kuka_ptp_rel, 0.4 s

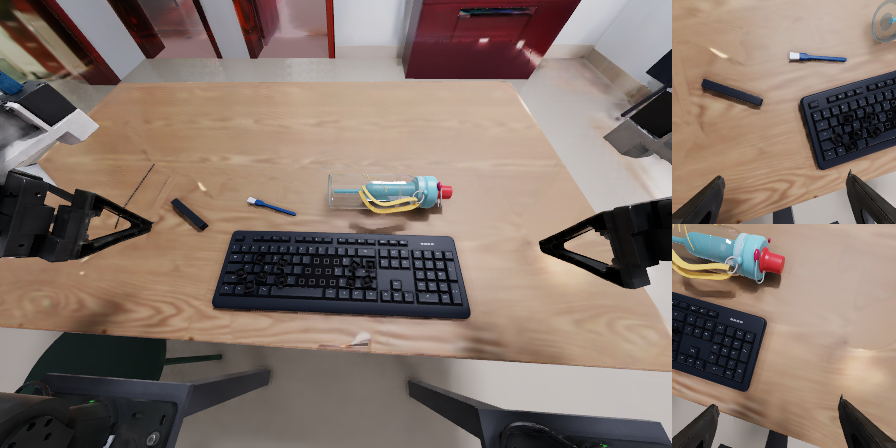R joints 0 58 52 -60 -12 -13, 230 -274 166, 41 21 -89, 30 -95 -9, 86. L joints -1 57 53 -59 12 12, 231 276 172, 43 -20 -88, -28 -96 8, 87. Camera 104 -13 388, 51 6 -86, 6 -100 -3

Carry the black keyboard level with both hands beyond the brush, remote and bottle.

R: PTP_REL {A1 6.15, A2 -1.83, A3 -11.86, A4 9.88, A5 -1.63, A6 0.33}
R: GRIP(85.8)
L: PTP_REL {A1 -6.75, A2 -2.61, A3 -12.25, A4 9.71, A5 1.51, A6 -0.66}
L: GRIP(85.9)
